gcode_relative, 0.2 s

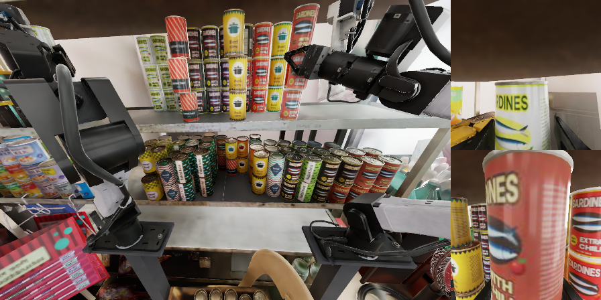R 228 -154 462, 76 58 29, 61 -79 -1, 53. L 216 535 509, 71 45 54, 55 -84 -2, 58. Camera -245 6 425, 89 7 -46, 6 -100 -4

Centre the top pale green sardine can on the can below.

T1 G91 G1 X-0.2 Y-0.5 Z0.2 A0.0 B0.2 C0.0 S45.3
T2 G91 G1 X0.3 Y0.3 Z1.0 A0.2 B0.0 C-0.2 S41.4
